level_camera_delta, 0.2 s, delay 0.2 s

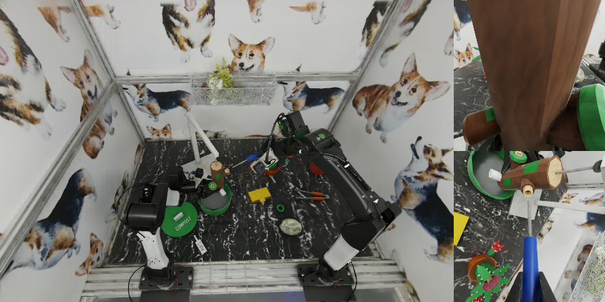R 116 561 476, -58 72 39, -57 -69 44, 15. L -53 762 468, 99 7 14, 14 -1 -99, 51. Camera 893, -1 75 66, 100 1 0

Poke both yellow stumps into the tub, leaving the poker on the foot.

R490511503499501498485 L500500500500500500491
